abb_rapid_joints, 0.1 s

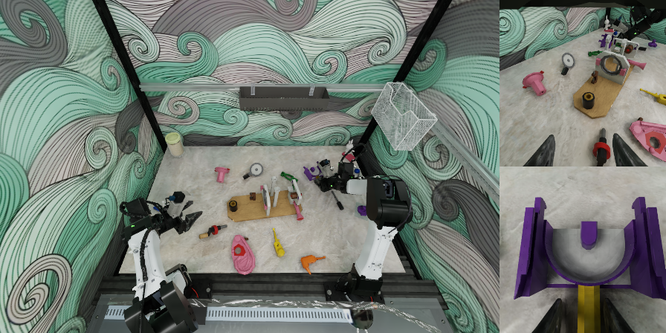R joints -6 120 65 6 -22 -22, 497 -284 14, 65 32 -69, 43 -90 -2, 40. L joints 34 53 36 -47 66 61, 231 273 194, 65 -67 -36, -71 -70 0, 58. Camera -132 66 861, 65 1 -76, 1 -100 0
T_ROB_R: MoveAbsJ [-5.8,119.5,65.3,5.5,-22.1,-21.8], vmax, fine, tool0;
T_ROB_R: g_MoveTo 39.8;
T_ROB_L: MoveAbsJ [33.6,53.0,36.2,-47.2,66.4,61.5], vmax, fine, tool0;
T_ROB_L: g_MoveTo 57.9;

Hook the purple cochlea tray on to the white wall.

T_ROB_R: MoveAbsJ [-5.7,120.2,66.4,5.9,-21.4,-21.6], vmax, fine, tool0;
T_ROB_L: g_MoveTo 58.9;
